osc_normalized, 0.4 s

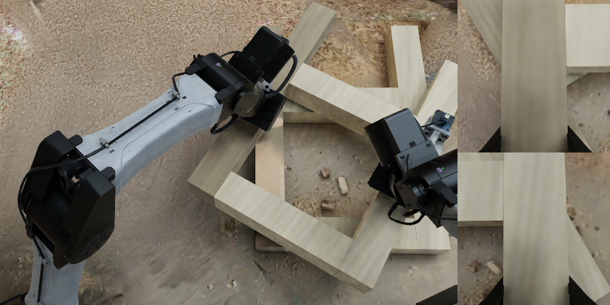R 235 -273 108, 34 -24 -91, -52 -85 3, 55. L 380 -33 100, 35 -22 -91, -52 -86 1, 53. Camera -1 -1 859, 36 3 -93, 0 -100 -3

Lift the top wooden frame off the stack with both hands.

[-0.004, -0.003, 0.002, 0.003, 0.010, -0.003, 0.70, 0.008, -0.003, 0.014, -0.001, -0.006, 0.003, 0.74]
